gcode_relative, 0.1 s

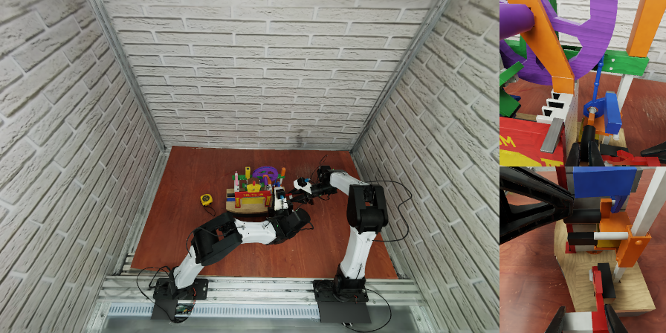R 364 -148 95, -5 90 -44, 100 5 0, 33. L 338 -64 148, 97 17 -18, 18 -98 6, 8. Camera -107 56 915, 62 -1 -79, 1 -100 2

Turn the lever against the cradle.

T1 G91 G1 X0.0 Y0.0 Z0.0 A0.0 B0.0 C0.0 S30.6
T2 G91 G1 X0.0 Y0.1 Z-4.6 A0.0 B0.0 C0.0 S8.0
